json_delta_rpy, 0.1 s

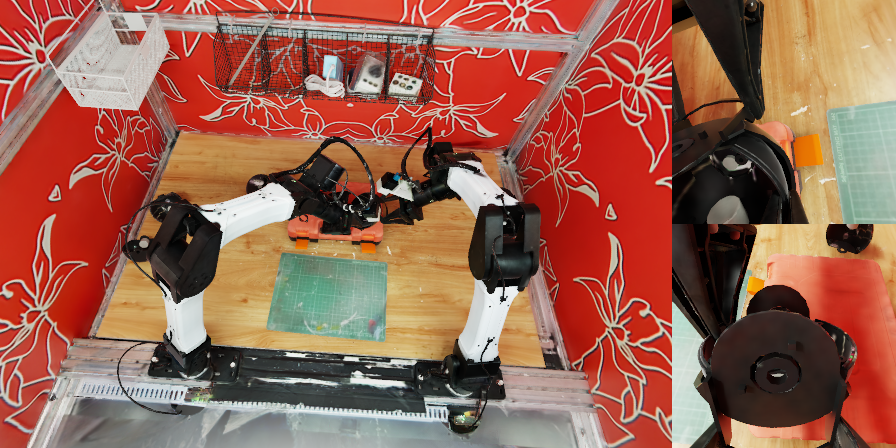R 379 -122 141, -4 76 -64, 100 7 3, 59. L 332 -53 142, 15 -67 -73, -95 10 -29, 5. Camera -153 -9 897, 54 1 -84, 6 -100 2

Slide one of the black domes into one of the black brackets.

{"right": {"grip": 0.49}, "left": {"position": {"x": -1.3, "y": 2.3, "z": 1.6}, "rotation": {"roll": 0.3, "pitch": 0.4, "yaw": -0.2}, "grip": 0.22}}
